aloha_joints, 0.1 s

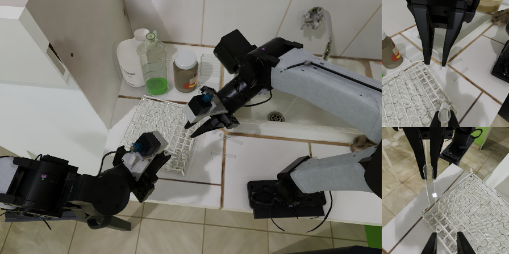R joints 33 77 54 -58 -53 -84, 124 -64 171, -36 73 -59, 86 50 9, 23. L joints -100 60 34 -11 -42 -24, 60 0 175, 56 -70 -45, -80 -60 -5, 10. Camera -113 -43 685, 43 -3 -90, -4 -100 1
[-1.747, 1.052, 0.588, -0.189, -0.736, -0.424, 0.10, 0.584, 1.338, 0.948, -1.007, -0.930, -1.466, 0.24]

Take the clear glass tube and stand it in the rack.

[-1.671, 1.125, 0.721, -0.386, -0.571, -0.430, 0.00, 0.434, 1.219, 0.847, -1.073, -0.899, -1.486, 0.24]
